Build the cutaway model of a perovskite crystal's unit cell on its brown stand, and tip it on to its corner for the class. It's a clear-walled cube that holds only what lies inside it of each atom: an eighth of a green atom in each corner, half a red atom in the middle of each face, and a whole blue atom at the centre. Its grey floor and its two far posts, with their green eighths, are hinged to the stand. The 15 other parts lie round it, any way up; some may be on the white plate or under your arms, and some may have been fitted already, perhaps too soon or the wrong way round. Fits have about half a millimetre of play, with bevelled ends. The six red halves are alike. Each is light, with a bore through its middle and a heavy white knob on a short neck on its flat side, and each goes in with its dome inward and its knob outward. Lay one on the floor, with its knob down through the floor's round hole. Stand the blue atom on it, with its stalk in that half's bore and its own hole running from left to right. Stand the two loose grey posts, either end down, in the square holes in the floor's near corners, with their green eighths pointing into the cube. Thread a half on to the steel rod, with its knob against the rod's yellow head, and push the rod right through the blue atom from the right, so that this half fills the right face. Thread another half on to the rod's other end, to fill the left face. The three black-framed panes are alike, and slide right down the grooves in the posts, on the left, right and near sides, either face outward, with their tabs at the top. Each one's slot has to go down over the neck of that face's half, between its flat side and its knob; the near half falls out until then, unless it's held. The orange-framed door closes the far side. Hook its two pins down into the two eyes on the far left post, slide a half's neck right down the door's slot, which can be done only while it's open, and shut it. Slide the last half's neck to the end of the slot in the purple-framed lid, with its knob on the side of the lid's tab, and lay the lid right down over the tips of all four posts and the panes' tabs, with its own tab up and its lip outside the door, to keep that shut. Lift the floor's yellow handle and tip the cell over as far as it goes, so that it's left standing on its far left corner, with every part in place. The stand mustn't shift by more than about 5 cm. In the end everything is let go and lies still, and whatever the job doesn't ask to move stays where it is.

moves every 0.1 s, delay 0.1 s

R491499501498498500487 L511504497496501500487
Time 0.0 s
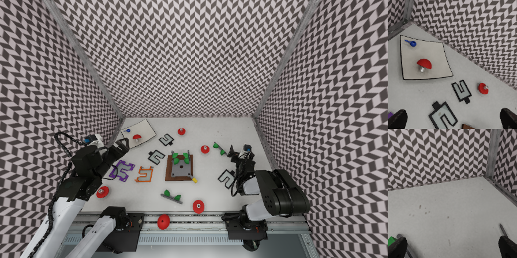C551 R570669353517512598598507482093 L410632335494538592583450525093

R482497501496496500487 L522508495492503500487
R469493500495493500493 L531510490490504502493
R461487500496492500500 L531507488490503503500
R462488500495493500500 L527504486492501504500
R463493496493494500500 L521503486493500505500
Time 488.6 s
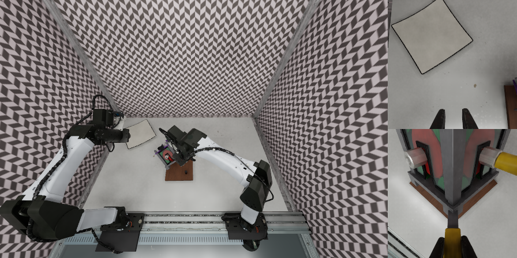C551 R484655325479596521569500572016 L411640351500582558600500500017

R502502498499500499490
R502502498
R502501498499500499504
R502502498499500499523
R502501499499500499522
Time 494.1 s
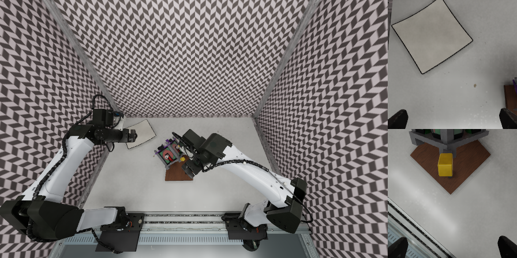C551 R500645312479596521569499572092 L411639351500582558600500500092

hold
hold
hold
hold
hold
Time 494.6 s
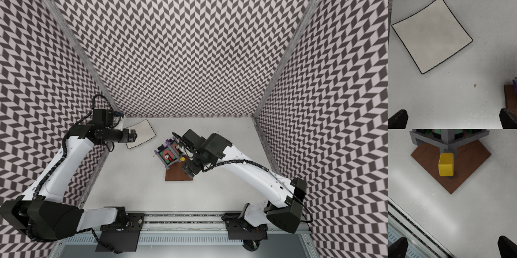C551 R500645312479596521569500572092 L411639351500582558600500500092

hold
hold
hold
hold
hold
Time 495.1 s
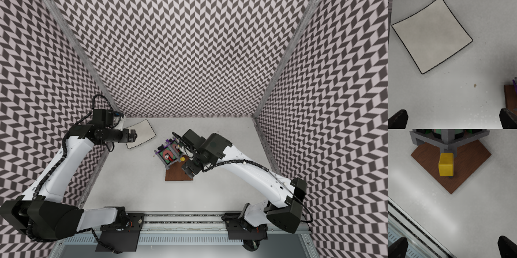C551 R500645312479596520569500572092 L411639351500582558600500500092

done
